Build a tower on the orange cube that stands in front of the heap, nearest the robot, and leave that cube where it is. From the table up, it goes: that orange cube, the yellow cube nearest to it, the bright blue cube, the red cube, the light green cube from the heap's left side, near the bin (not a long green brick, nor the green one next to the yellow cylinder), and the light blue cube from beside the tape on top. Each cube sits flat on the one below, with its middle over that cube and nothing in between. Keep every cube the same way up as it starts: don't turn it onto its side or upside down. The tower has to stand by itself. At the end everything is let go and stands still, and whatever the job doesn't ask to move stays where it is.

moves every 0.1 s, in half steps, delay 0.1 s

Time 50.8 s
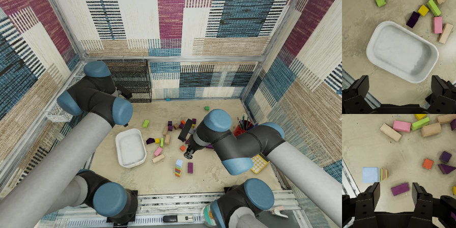C551 R522658326477597511544500590044 L437645356501600499576499435085

R530474514
R507494503
hold
hold
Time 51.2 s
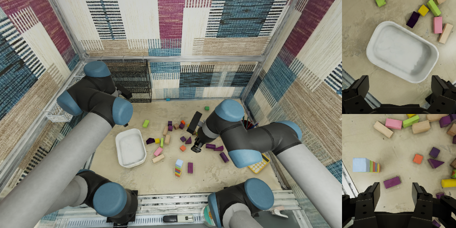C551 R528653329477597512544500590044 L437645356501600499576499435085

hold
hold
hold
hold
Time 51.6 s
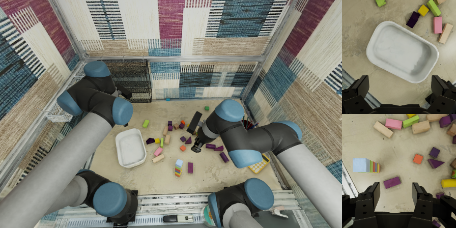C551 R528653329477597512544500590044 L437645356501600499576499435085

hold
hold
hold
hold
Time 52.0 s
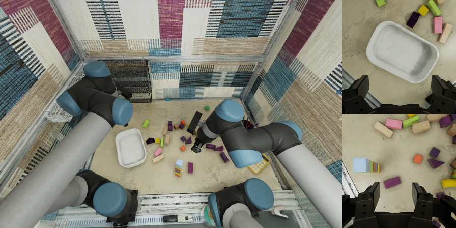C551 R528653329477597512544500590044 L437645356501600499576499435085

hold
hold
hold
hold
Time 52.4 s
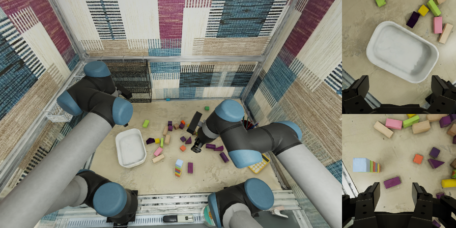C551 R528653329477597512544500590044 L437645356501600499576499435085

done
